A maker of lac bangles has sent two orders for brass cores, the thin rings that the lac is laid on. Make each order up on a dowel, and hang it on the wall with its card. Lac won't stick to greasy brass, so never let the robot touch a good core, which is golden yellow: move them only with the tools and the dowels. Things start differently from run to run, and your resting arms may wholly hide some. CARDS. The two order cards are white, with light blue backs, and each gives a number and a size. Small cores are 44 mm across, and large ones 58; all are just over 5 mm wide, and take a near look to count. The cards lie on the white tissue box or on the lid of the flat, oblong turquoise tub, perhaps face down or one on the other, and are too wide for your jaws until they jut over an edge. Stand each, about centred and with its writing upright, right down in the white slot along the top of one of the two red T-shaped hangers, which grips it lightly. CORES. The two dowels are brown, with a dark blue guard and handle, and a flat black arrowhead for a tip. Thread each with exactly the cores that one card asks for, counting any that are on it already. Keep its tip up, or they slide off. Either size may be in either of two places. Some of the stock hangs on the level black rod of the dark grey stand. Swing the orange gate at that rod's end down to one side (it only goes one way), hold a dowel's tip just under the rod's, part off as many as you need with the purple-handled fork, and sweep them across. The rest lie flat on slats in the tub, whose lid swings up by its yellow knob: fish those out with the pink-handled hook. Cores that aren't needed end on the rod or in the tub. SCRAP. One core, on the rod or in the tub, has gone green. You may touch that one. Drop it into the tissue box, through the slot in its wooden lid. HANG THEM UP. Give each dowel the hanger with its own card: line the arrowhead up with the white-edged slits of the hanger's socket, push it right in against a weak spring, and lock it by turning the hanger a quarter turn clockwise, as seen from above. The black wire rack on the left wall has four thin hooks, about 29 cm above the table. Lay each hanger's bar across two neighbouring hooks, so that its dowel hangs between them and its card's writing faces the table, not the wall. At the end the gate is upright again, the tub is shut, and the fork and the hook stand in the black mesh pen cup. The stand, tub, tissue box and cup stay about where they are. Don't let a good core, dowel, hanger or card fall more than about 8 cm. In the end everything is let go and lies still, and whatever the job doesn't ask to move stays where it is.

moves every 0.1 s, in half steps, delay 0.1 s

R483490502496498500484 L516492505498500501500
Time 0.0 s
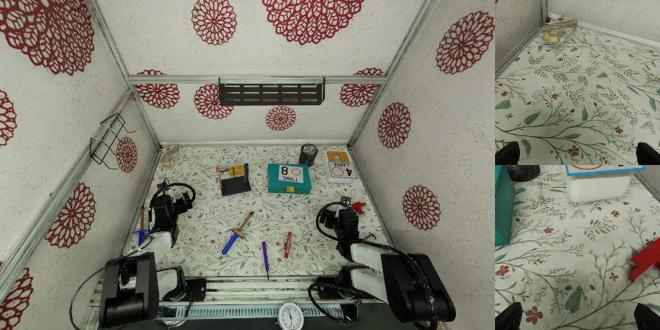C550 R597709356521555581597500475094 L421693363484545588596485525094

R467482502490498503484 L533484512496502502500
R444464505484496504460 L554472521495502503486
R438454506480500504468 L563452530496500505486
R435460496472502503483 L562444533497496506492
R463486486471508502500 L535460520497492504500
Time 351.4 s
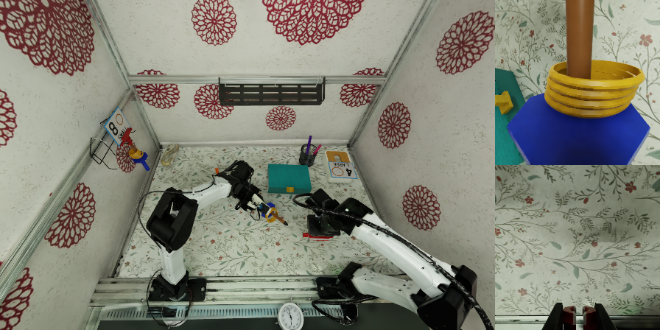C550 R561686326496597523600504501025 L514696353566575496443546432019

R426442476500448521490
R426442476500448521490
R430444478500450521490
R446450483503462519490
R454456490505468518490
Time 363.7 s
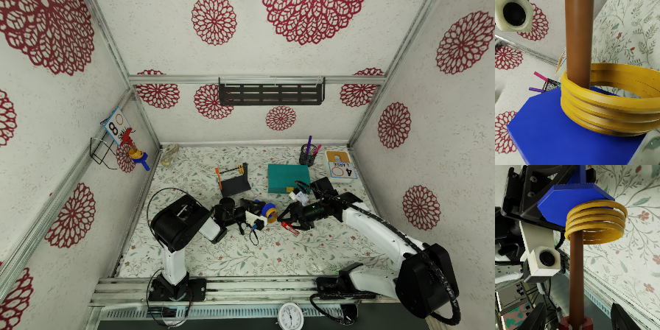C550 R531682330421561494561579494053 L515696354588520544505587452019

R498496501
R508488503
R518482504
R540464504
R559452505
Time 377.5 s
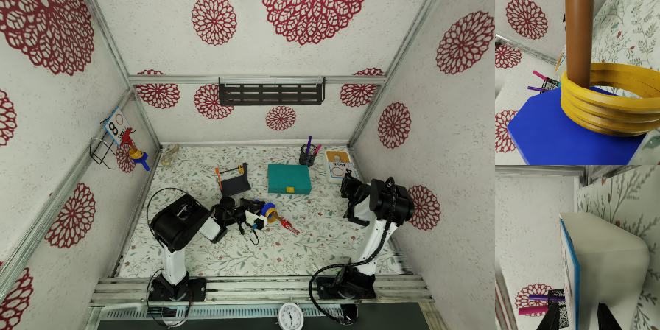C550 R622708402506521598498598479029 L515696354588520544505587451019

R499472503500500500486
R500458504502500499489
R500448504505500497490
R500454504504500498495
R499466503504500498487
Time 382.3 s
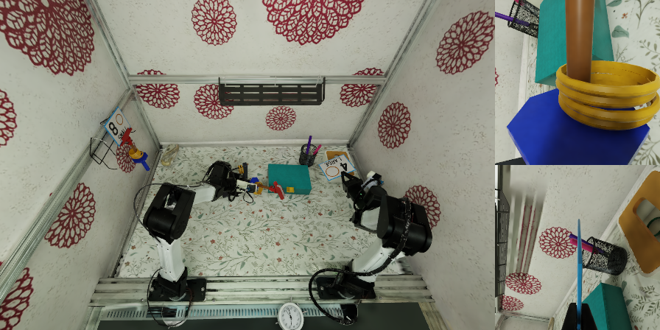C550 R605682388477508597538592502002 L498700386568557546490569429019

R442492445514464454499 L488524481487502509490
R442496445514464454499 L493516486490502507490
R441506443511464456499 L493514488492502506490
R441512443506464456499 L494510489493500504490
R442516442504464457499 L495508494495500503490
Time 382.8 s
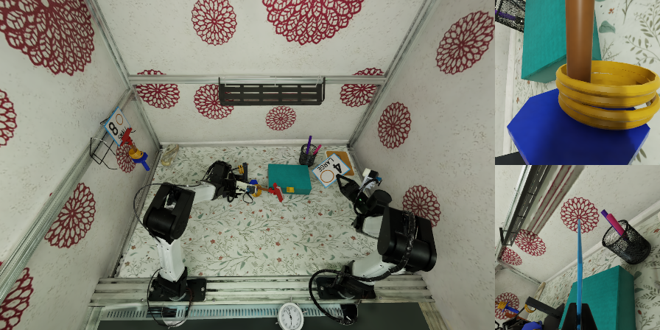C550 R594674379458503591560576525002 L497702384566562542487565425019

R442518442504464457499 L496504497
R442526442504466460499
R442532442500466462499
R441534440498464462499
R441532440497464461499
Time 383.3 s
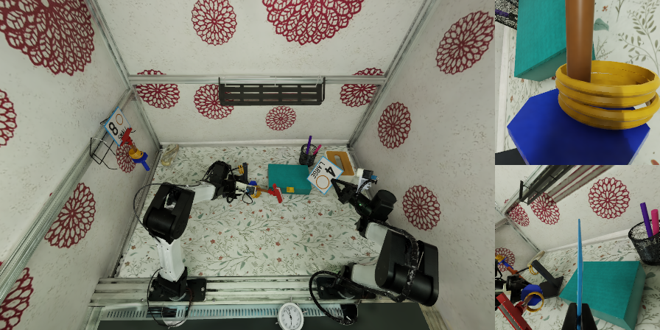C550 R584669369442507581572552546002 L496703383565564541487563424019

R438528442497462461499
R439522444499462460499
R439522444500462462499
R440526441498464462499
R441526439498464462499
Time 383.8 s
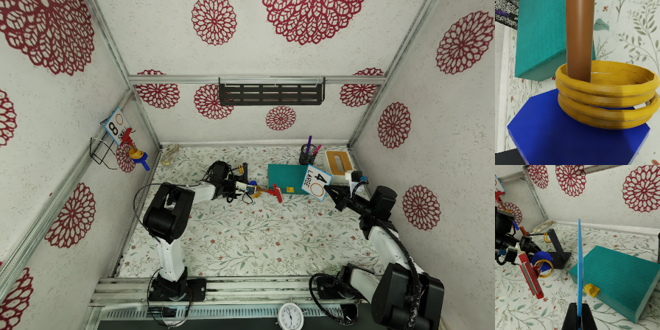C550 R572666359429520568571524567002 L496703383565563541487563424019

R442522438497464461499
R444520437497464461499
R449524441497468463499
R467532454492478472499
R469538467491484478499
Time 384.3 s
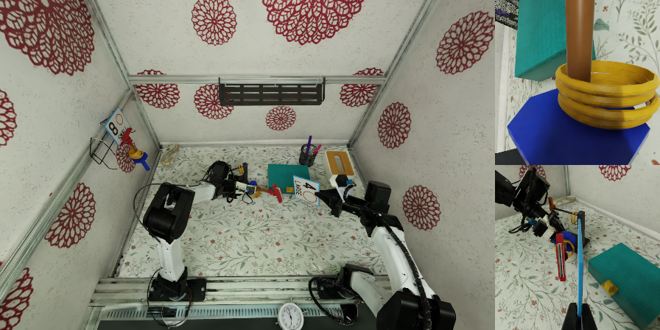C550 R562663350422531555559504581002 L496703383565563541487563424019

R469536480490490481499
R470530486490492485499
R480526497492496489499
R488524507492500493499
R489524508491502496499
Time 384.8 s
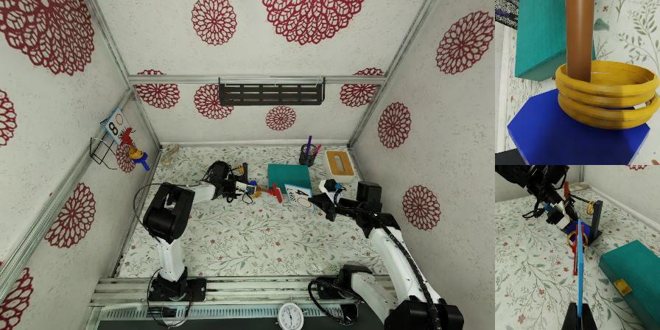C550 R556666347422538549552498585002 L496703383565563541487563424019

R488524511492502497499
R488528511488502499499
R491530509487504500499
R492534506485504501499
R494534505487504500499
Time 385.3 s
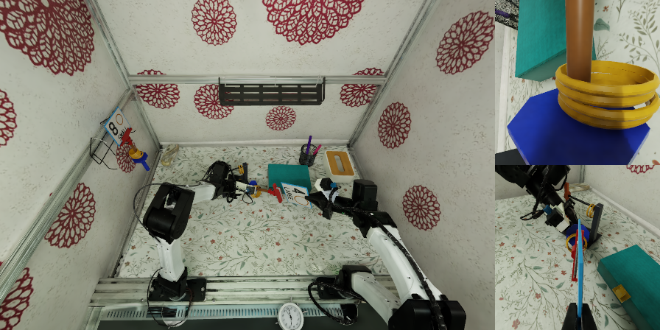C550 R553666349422538549552495586002 L496703383566563541487563424019

R495534503484502499499
R498534501484502499499
R500532500484502499499
R501530497487502500499
R501530497487502500499
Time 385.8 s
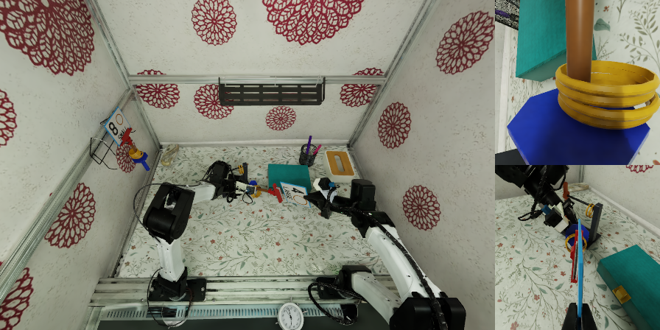C550 R552666349422538550552495585002 L496703383566563541487564424019

R501530497487502500499
R501528497487502500499
R499520498490502498499
R498510496493500499499
R498506496
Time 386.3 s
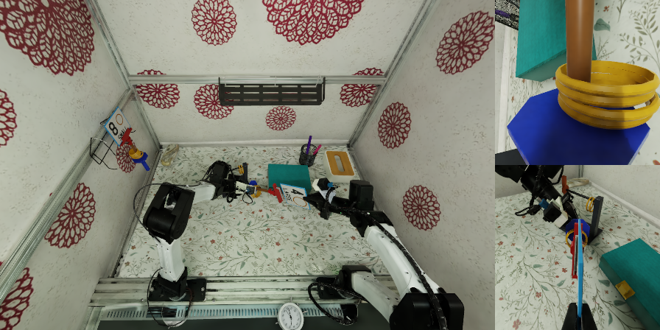C550 R552669350423540549553499585002 L496703383566563541487564424019

R501504497
hold
hold
hold
R500496500
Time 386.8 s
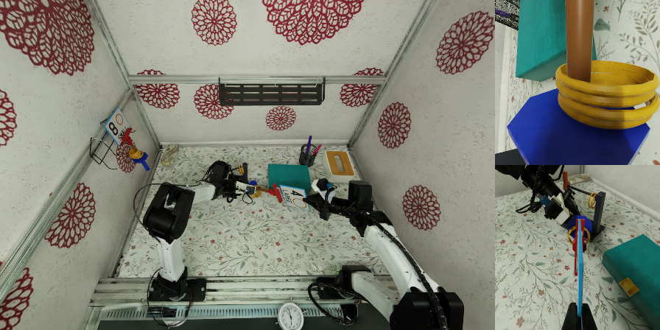C550 R552670349423542547553501585002 L496703383566563541487564424019

R501496502
R500496500
R500496500
R498496501
R498496501
R496496502503502501499
R495496503
R490496503501506502499
R488498504501510502499
R490500503501510502499
R497504504501510502499
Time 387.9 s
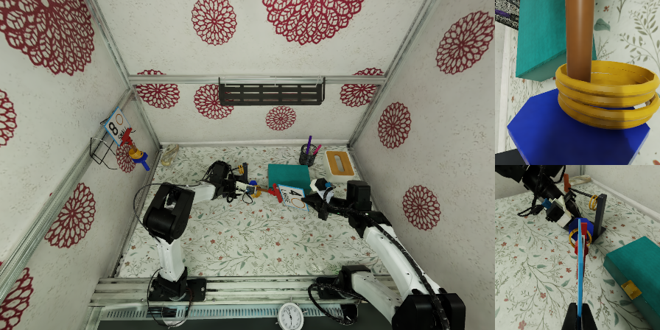C550 R550670349423541548553502585002 L496703383566563541487564424019

R501504506501508502499
R503504505501506502499
R502502504
R502502504
R501504502
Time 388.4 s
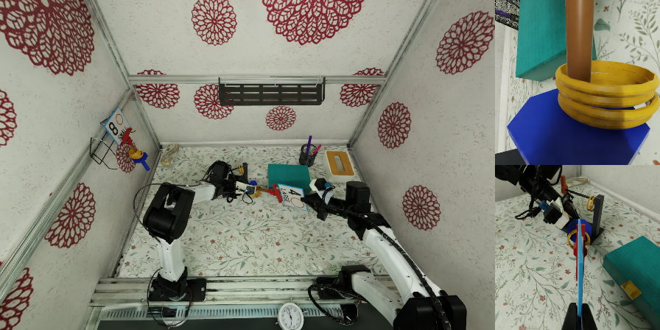C550 R550670349423541550555502583002 L496703383566563541487564424019

hold
hold
hold
hold
hold
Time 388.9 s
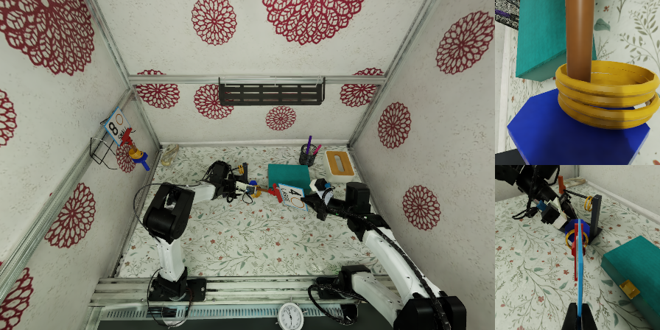C550 R550670349424540551556502583002 L496703383566563541487564424019

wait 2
R498502501
hold
R496504502
R495506503
R492510506
R493510508497500499499
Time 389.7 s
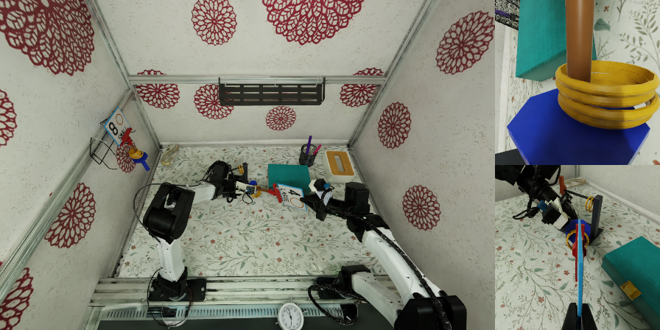C550 R550670349424540551556502583002 L496703383566563541487564424019

R490510512
R488510511
R491506509
R491506509
R489508510 L503500496
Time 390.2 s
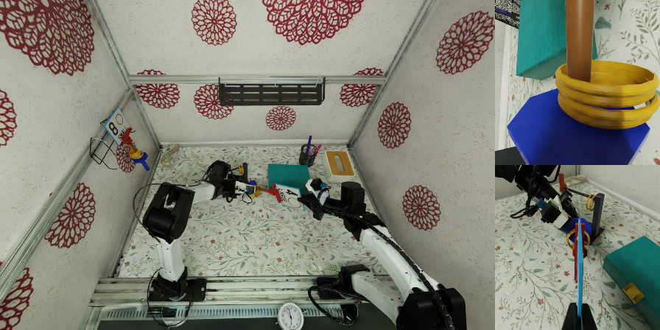C550 R548672351424541550556502583002 L495703384565563542487564424019

R489508510 L504500495
R491508509 L504500495
R494506505 L506500495
R495506503 L506498495
R496506502 L506500495
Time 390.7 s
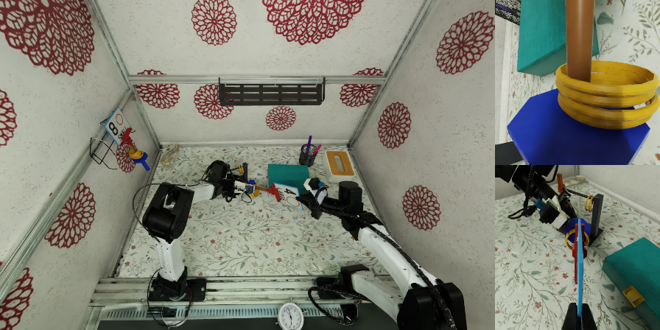C550 R547672352424541551556501583002 L494703384565563543488564424019

R496504502 L506500495
R496504502 L504498495
R498504501 L504500495
hold
hold
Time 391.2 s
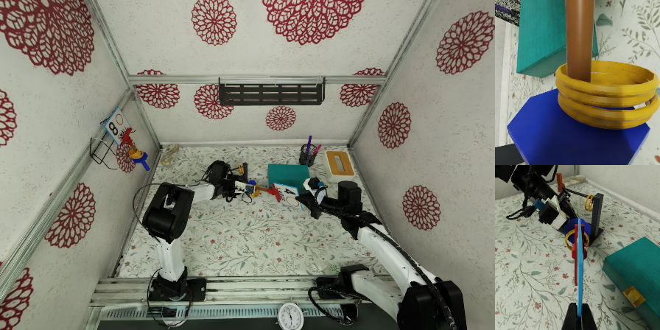C550 R546673352424541551556502583002 L495703384565563542488564424019

hold
R496502500
R493504504
R493504504
R492504502 L503498496
R493502499 L504498495
R495502498 L506498495
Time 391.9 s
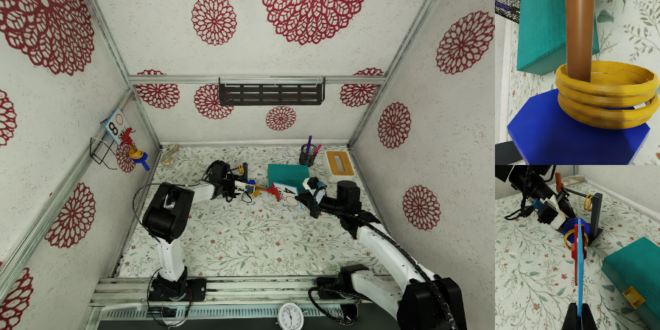C550 R546673353425541551557502582002 L494703384564564543488564424019

R495502498 L506498495
R495502498 L506498495
R495502498 L506498495
R496502497 L506498495
R496502497 L506498495
R496500497 L508496494
L507496496
L507496496
L507496496
L507496496
L507496496
L507496496
R496500497500498500537 L507496496
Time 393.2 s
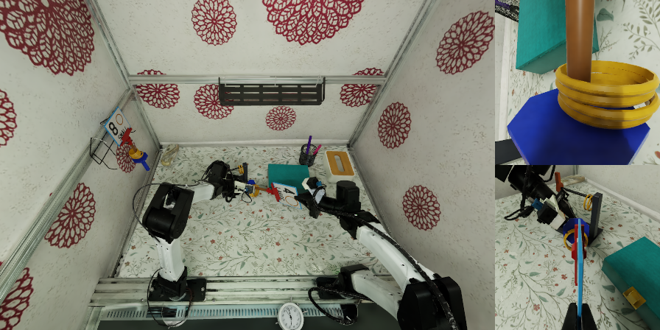C550 R546674353425541551557502582002 L494704384564564543488563424019

R496500497500498500537 L507496496
R499500498500500500524
R508496503 L477502517503492505490
R508494503 L467504524504488507490
R505494502 L469504523504488507490
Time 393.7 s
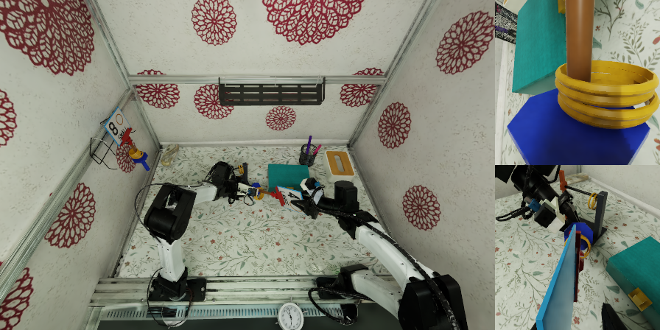C550 R544674352424542549555503583038 L499703381570562537485563424019

R504494500 L478504518504490507490
R504494500 L486502512504492507490
R504496503 L495502507503496505490
L497500504
hold
